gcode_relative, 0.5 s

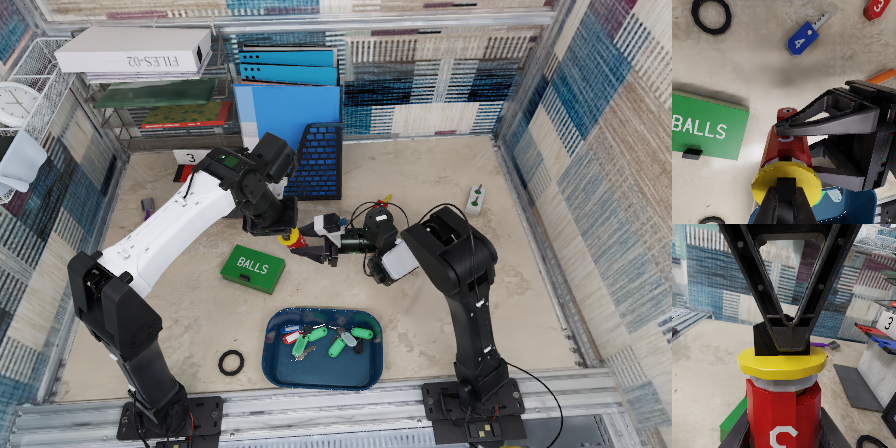R 317 43 141, 2 100 5, 98 -3 18, 40. L 310 61 202, 19 -24 -95, -11 -97 22, 11. Camera -148 -19 889, 56 -3 -83, -6 -100 0

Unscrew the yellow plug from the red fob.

T1 G91 G1 X0.0 Y0.0 Z0.0 A0.0 B0.0 C0.0 S0.0
T2 G91 G1 X-2.2 Y5.6 Z16.2 A0.3 B-0.2 C-0.6 S0.0
